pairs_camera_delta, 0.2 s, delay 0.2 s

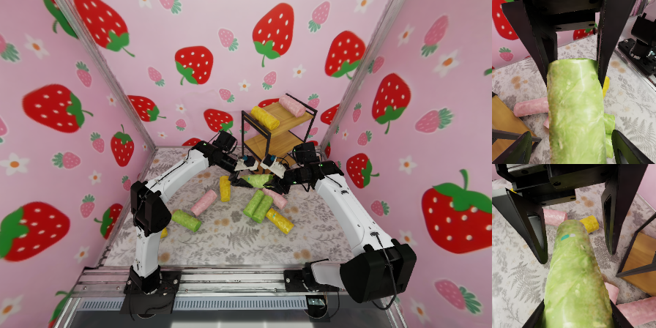R 88 69 650, -68 21 70, 40 -70 60, 44. L 29 57 675, 83 49 27, -32 81 -48, 78. Camera 799, 0 -64 -77

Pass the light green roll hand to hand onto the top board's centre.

R: position x=-1 y=+2 z=+4 rotation rx=-0.8 ry=+0.2 rz=+0.0 grip=-28 | L: position x=-2 y=+1 z=+0 rotation rx=-0.2 ry=-0.3 rz=+0.3 grip=+4
